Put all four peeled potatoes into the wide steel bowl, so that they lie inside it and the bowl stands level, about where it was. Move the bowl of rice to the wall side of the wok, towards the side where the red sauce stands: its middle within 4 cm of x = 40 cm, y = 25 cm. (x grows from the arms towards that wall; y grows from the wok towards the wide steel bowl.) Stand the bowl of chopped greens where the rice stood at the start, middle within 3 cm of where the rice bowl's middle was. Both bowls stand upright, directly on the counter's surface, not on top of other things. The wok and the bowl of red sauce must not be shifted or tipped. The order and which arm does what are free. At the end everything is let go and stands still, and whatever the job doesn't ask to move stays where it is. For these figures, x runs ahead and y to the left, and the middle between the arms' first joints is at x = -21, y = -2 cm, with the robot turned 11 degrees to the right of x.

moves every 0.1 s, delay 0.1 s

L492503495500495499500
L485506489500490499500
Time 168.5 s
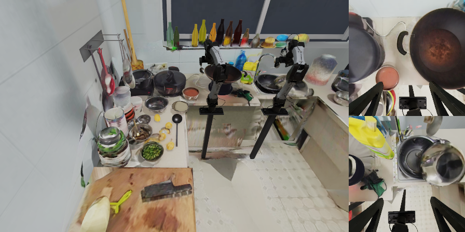C542 R735682610502589546600500497092 L571682614501588547600499500092

L470512479501481498494
L460512471503474497494
L454513464504470497494
L454515463505469497500
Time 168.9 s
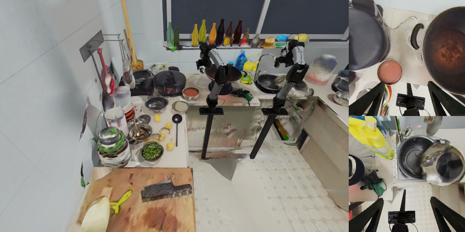C542 R735682610502589546600500497092 L561687607493589545598497521086

L458518463505468497494
L462519463505469496495
L466520461505469496494
L468521461506469496500
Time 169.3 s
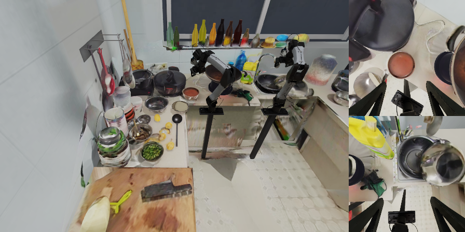C542 R735682610502589546600500497092 L545694594478588542583494556079

L472522460507469497494
L474522459507469497500
L478523458507469498494
L479524458508469498500
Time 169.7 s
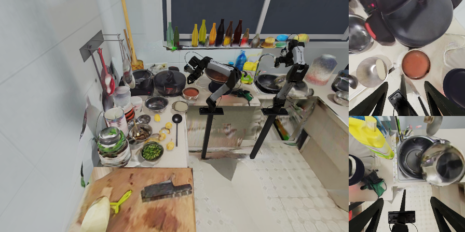C542 R735682610502589546600500497092 L534702578465587534556490582072

L483526456508469499494
L485526455508469499500
L489527454507469500494
L490527454507469501500
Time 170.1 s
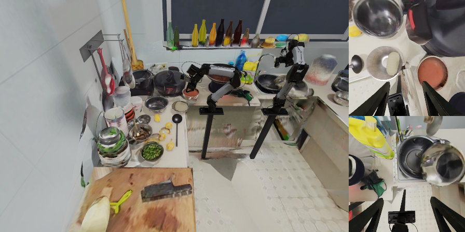C542 R735682610502589546600500497092 L527712562454586523521485597064

L494529453507469501494
L496529451507469501500
L498529452507470502494
L499528453507471503500
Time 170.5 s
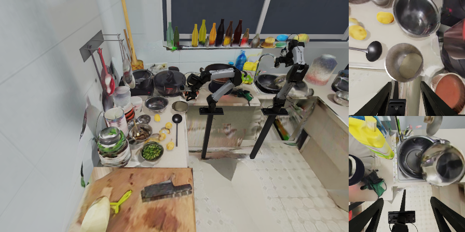C542 R735682610502589546600500497092 L524722543447584508484481597057

L500523465506478503500
L501517475505484502500
L500509489504492502500
L499505497503497501500
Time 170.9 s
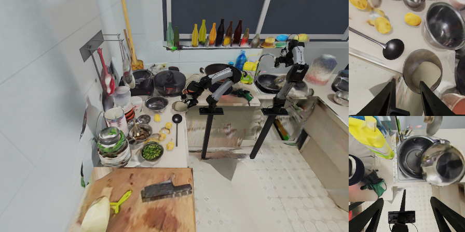C542 R735682610502589546600500497092 L524729531444583496460477589054

L499502501503499501500
L499501502
L499501502
L499501502
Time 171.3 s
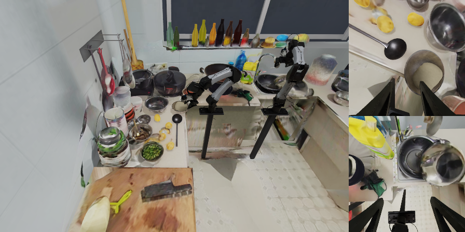C542 R735682610502589546600500497092 L524730530444583496458476588054

hold
hold
hold
hold
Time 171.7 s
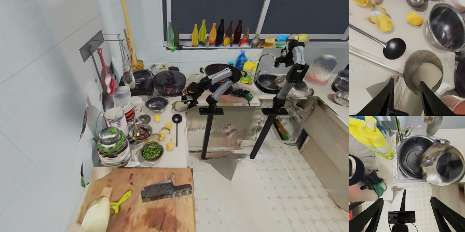C542 R735682610502589546600500497092 L524730531444583497458474587054

hold
hold
L495505499
L491511498
L487523499
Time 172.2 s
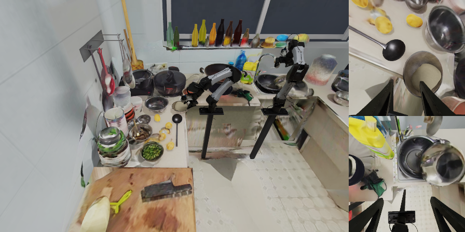C542 R735682610502589546600500497092 L522730530442581497459474587054

L485533500
L489536502500501497500
L494536505500500496500
L499530505499500496500
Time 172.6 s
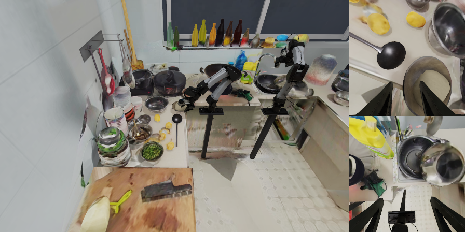C542 R735682610502589546600500497092 L517739530441580498459472587054

L501525504499499496500
L502516501499499497500
L502509500498499497500
L501504500
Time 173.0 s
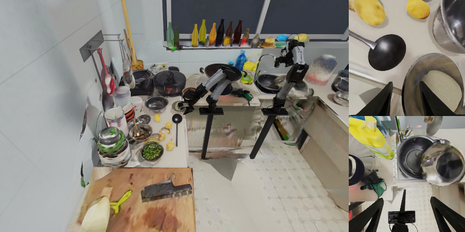C542 R735682610502589546600500497092 L516746531442581499459472587054

L501503499
L501503499
L501503499
L500502499
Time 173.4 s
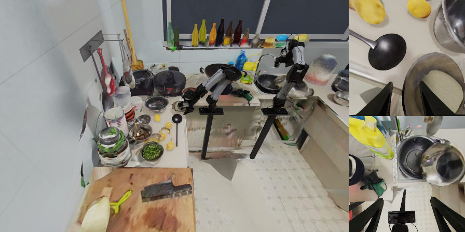C542 R735682610502589546600500497092 L517747531443582498459473587054

L500501499
hold
hold
hold
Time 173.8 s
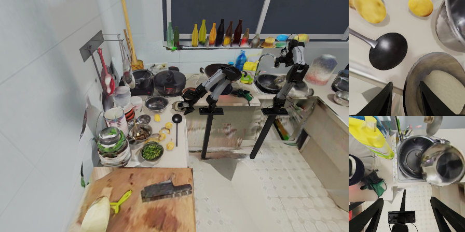C542 R735682610502589546600500497092 L517747531444583497458475587054

hold
L499499501501501501460
L499499501501501501460
L499499500500500501466
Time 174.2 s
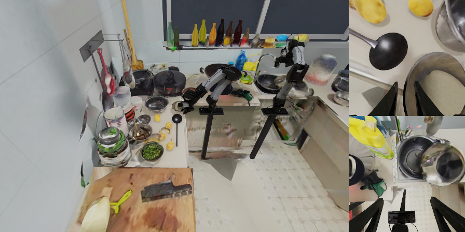C542 R735682610502589546600500497092 L517747531444583497458475587025

L500500500500500500484
L500500500500500500493
L501500500500500500493
L501500500500500500494
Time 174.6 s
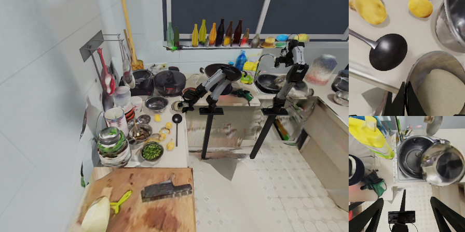C542 R735682610502589546600500497092 L517747531443582497458475587006

L501492500
L501485500
L500469500
L496453500
L491440500498501507494
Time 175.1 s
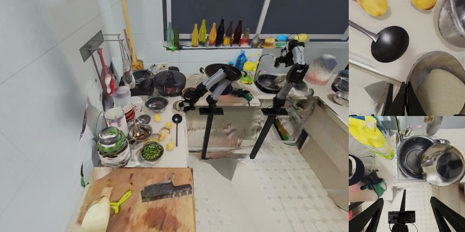C542 R735682610502589546600500497092 L521745532450586498456476587006

L488433501498501510494
L490444502498501509494
L492456502499500507494
L492470501499500506494
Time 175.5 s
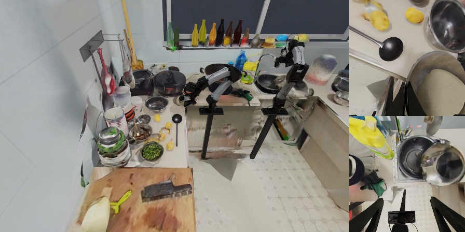C542 R735682610502589546600500497092 L521731532448585498457476587006

L492478501499500506494
L492481500499500506494
L493482500500499506494
L493482500500499506494
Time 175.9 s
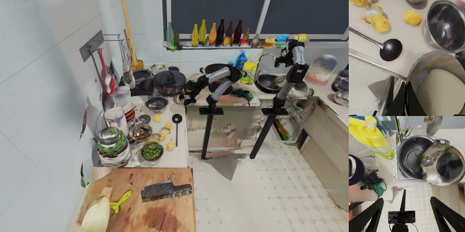C542 R735682610502589546600500497092 L521729533448585497458477588006

L493482500500499506494
L493485500500500505494
L496491501500500503494
L498497501
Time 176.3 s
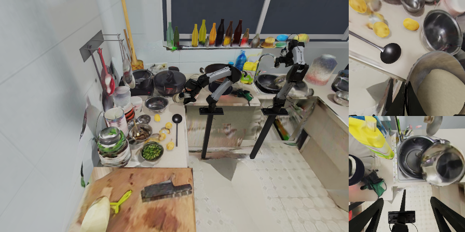C542 R735682610502589546600500497092 L519725532444583497458475587006

L499499501
hold
hold
L501493506500505500494
L503488511500510500494
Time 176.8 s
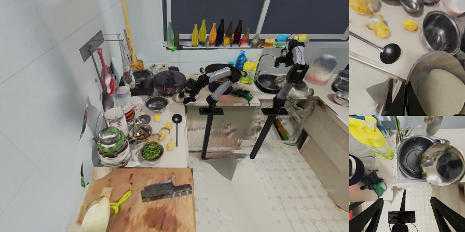C542 R735682610502589546600500497092 L519725533444583497458475587006

L507477523500519501494
L509469533500528502494
L508463546501534502494
L506461553501538503494
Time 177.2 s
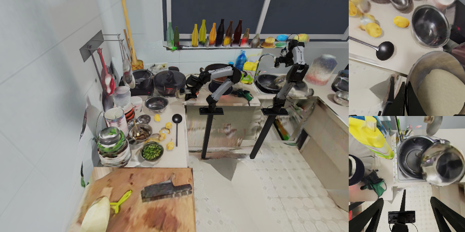C542 R735682610502589545600500497092 L522717539446584506473475593006

L505464563501539502494
L504468569501538501494
L501475574501534500494
L500480574501530499494
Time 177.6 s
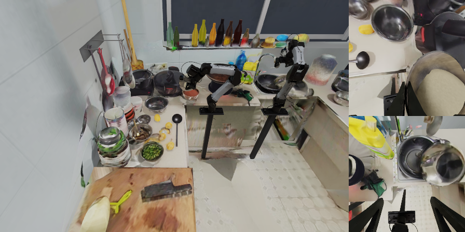C542 R735682610502589545600500497092 L524703560450582529514475596006

L497486573500524497494
L494490571499519497494
L490493571499515498494
L488495571499513498494
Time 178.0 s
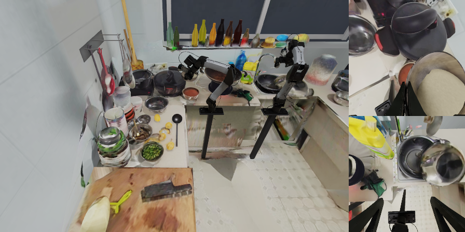C542 R735682610502589545600500497092 L523696587463581544545474585006

L487496571499512498494
L487496571498513499494
L489498572498514499494
L491499574498515500494
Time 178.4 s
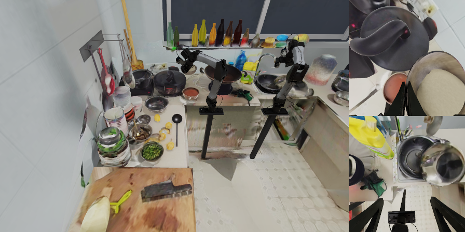C542 R735682610502589545600500497092 L520693613472582550560474576006

L497503574498516500494
L502507574498518499494
L509513573498520499494
L513517574498521499494
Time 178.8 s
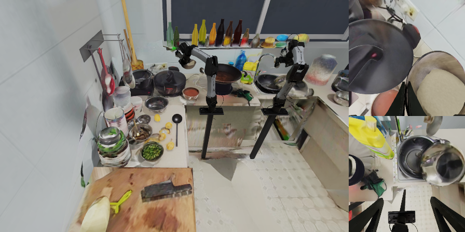C542 R735682610502589545600500497092 L519691639481582555572474564006

L523524572498523499494
L528528570499524499494
L532537564499523499494
L534545560498521498494
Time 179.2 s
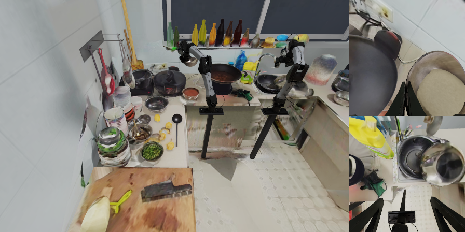C542 R735682610502589545600500497092 L525697664493582557585475547006

L533557550498518498494
L531566543498515498494
L529577528497511498494
L529589518495508497494
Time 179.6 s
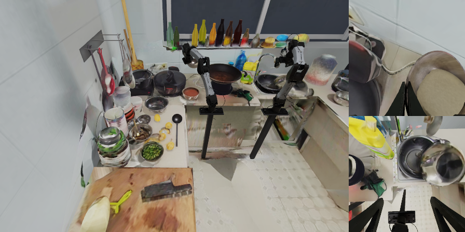C542 R735682610502589545600500497092 L535710682501579561592475531006

L525593500492506496494
L520586487492504496494
L512569482493502497494
L508549481495502497494
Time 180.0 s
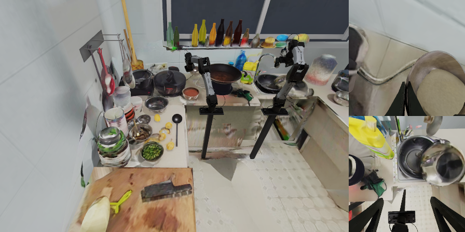C542 R735682610502589545600500497092 L542736685505581558593475527006

L505531488498501498494
L504525491
L504518492
L504514492498502498494
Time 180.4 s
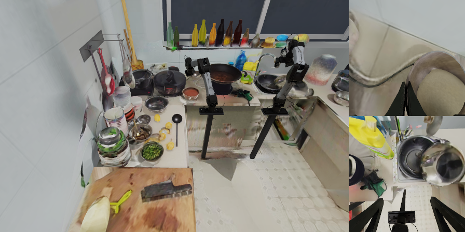C542 R735682610502589545600500497092 L542745683505582558593475527006

L504512492497502498494
L504511492497502498494
L503511492498501498494
L503511492498501498494
L503509493498501498494
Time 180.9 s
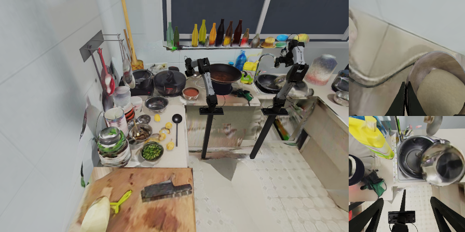C542 R735682610502589545600500497092 L543747683506582557593475527006

L502503496
L501502497
L500501498
L499501498
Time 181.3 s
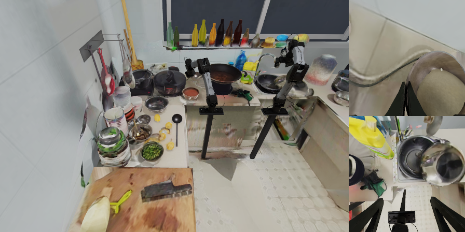C542 R735682610502589545600500497092 L544748682508582556593473526006

L499501498
L500501498
hold
hold
hold
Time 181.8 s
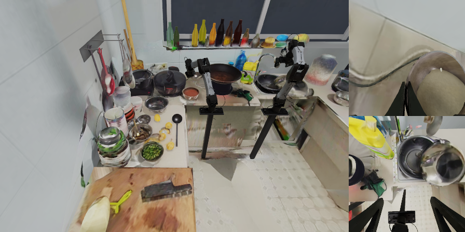C542 R735682610502589545600500497092 L544748682508582556593473526006

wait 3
L499501499499500501540
L499501499499500501540
L498500500500500501525
L498499501
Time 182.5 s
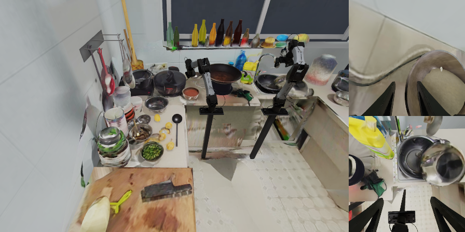C542 R735682610502589545600500497092 L544748681509583556593473525044

L498500501
L498499501
L496487500
L495474499
L496448495501497501500
L494421495505494502500
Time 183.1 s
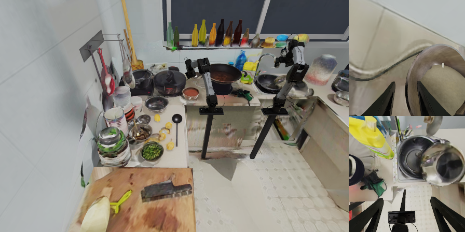C542 R735682610502589545600500497092 L545748678510586551593473527045

L493403490508490503500
L494401484509488503500
L490416468506486502500
L485432456504485501500
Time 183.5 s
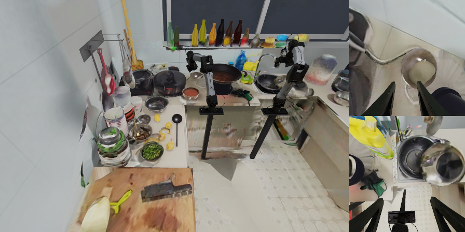C542 R735682610502589545600500497092 L546722672505584554591475532045

L477451443503484500500
L474467433501485499500
L474482428499484498500
L475488427499484498500
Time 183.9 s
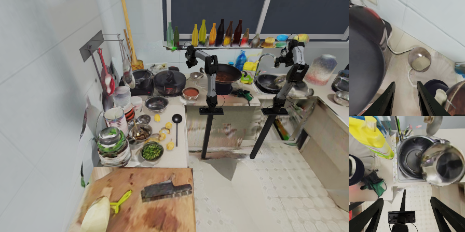C542 R735682610502589545600500497092 L539703652495582557586474544045

L477493426499482498500
L477495426500479498500
L477500426500476497500
L478503425500474496500
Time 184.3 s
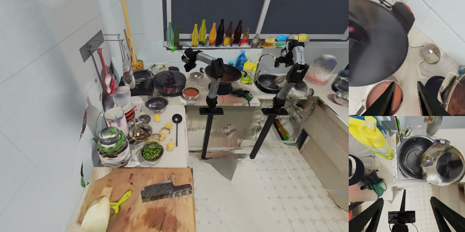C542 R735682610502589545600500497092 L532699626484582555575474560045

L478507425500472495500
L479509425501471495500
L479510425501469495500
L480511425502469495500
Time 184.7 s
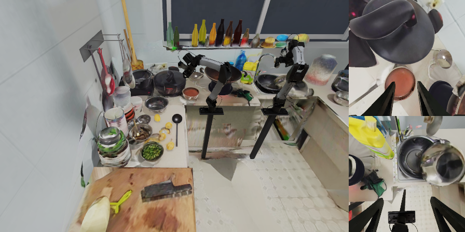C542 R735682610502589545600500497092 L524700599469582549552472580045

L480512426502469495500
L482513427503469495500
L483513429504470495500
L483513429505471495500
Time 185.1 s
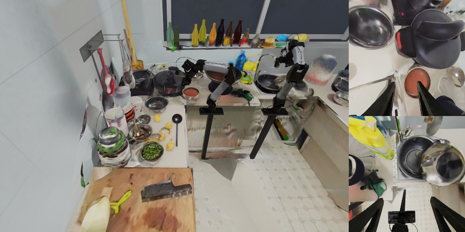C542 R735682610502589545600500497092 L517703571454582534517471594045

L483513430506473495505
L482514431506474496500
L480516431506474497500
L479517431507474497500
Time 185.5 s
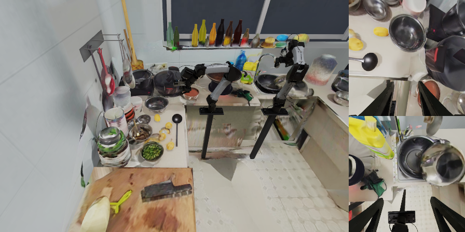C542 R735682610502589545600500497092 L511705544446582518481468593049

L479518430507473497500
L478517429508472498500
L477513428508471500500
L476509425507469501500
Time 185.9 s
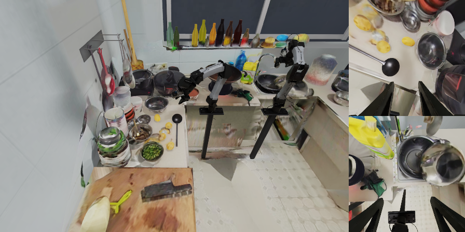C542 R735682610502589545600500497092 L505712519444583503452465581049

L475507423506468502500
L475509421506467502500
L477511419506466501500
L478512417505465501500
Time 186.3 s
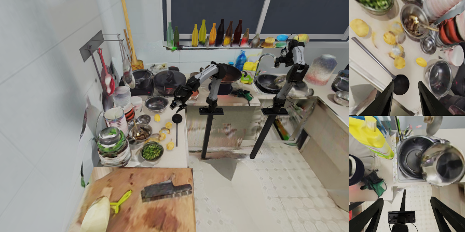C542 R735682610502589545600500497092 L498715495444582489430460560049

L479512416505464502500
L479513415504463502500
L480514414504463502500
L480515413504463503500
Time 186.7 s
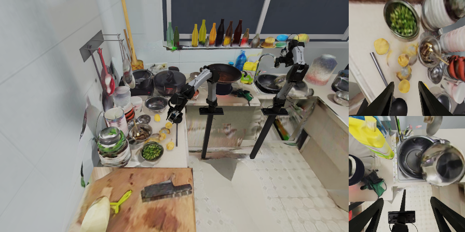C542 R735682610502589545600500497092 L490718469449582473415458532049

L482516414503463503500
L485517417503463503500
L489517433503469502500
L494515448502475502500
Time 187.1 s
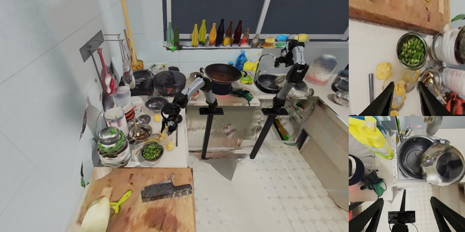C542 R735682610502589545600500497092 L483722443459581459410456501049

L498511468502483501500
L500508481501489501500
L501509488501493501500
L501511491501495500500
